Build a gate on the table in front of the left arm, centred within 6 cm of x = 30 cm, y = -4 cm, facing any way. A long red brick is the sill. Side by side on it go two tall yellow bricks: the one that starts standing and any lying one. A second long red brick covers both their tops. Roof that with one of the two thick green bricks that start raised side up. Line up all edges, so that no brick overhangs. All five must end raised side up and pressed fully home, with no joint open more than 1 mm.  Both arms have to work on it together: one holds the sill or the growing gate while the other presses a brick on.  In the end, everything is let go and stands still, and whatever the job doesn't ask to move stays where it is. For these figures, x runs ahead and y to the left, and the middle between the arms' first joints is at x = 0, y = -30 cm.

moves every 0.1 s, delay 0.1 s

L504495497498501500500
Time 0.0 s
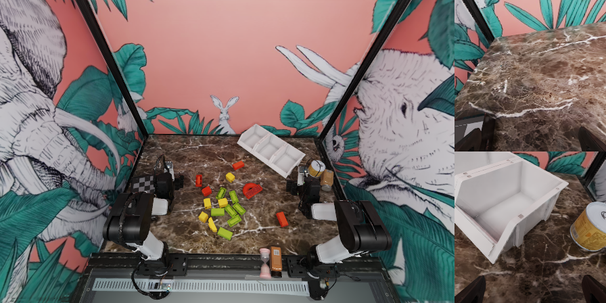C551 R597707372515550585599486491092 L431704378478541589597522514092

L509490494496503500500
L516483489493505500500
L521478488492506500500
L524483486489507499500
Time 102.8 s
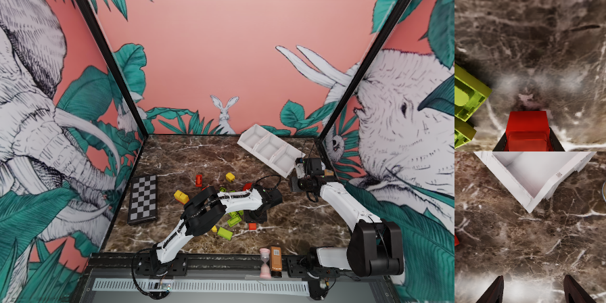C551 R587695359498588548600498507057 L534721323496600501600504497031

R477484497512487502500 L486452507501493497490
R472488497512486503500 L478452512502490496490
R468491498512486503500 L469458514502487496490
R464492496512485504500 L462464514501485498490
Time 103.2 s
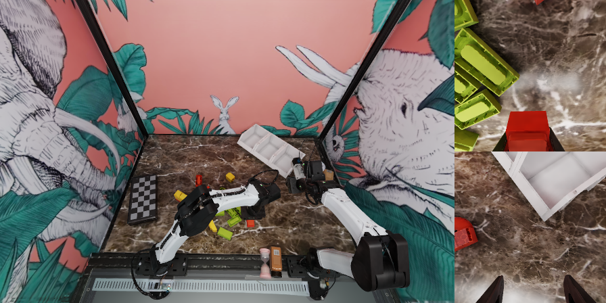C551 R580692358490582556598499519057 L529711325498600502600502505031

R460490496513486504500 L457469514501484498490
R458488497513487505500 L458471514501484498490
R456489497513487505500 L457473514501484498490
R468490499511491505500 L470477511502489497490
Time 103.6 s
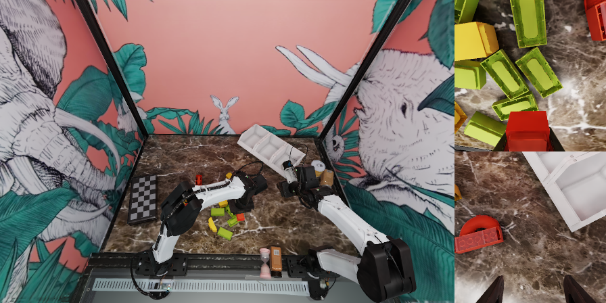C551 R568691356479576561594498535057 L516706330497600501598503521031

R468493499511492505500 L469479510502489497490
R464494498511492506500 L466480510502488497490
R455496496511491507500 L460479513502486497490
R467494499510495506500 L470479513502488497490
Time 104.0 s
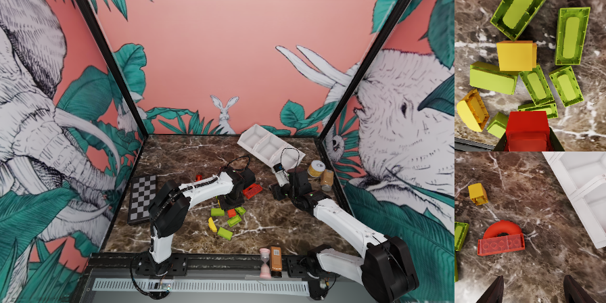C551 R558691355470572563590498544057 L507703332496600500595503531031

R468496501509496506500 L470480512502489497490
R465499501509496506500 L466483510502488498490
R457503498509494507500 L458483510502486498490
R468502498507496506500 L467483509502489498490
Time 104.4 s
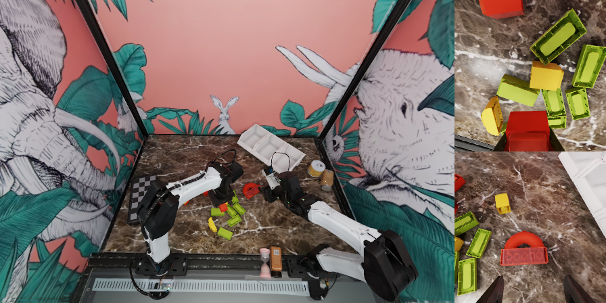C551 R545692353460566564584498554057 L494700338497600501589502545031

R469498500508497507500 L468483509503489498490
R465496501509497507500 L465485509502489498490
R457498497509495508500 L458485510502487499490
R468499498506497507500 L466485509502490498490
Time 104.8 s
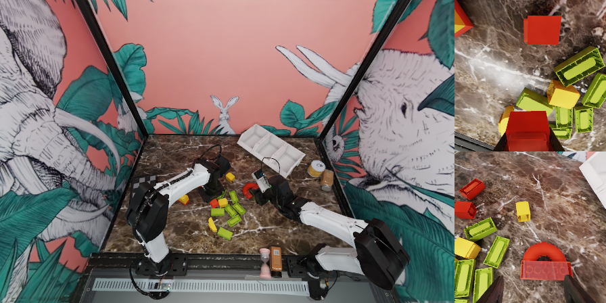C551 R533694352453561564580498560057 L484698342497600501582502557031

R469497499507498507500 L468486508502491498490
R465495499507497508500 L465488508502491499490
R456496496508495508500 L458488509502489499490
R466493498506497508500 L468488506502492499490
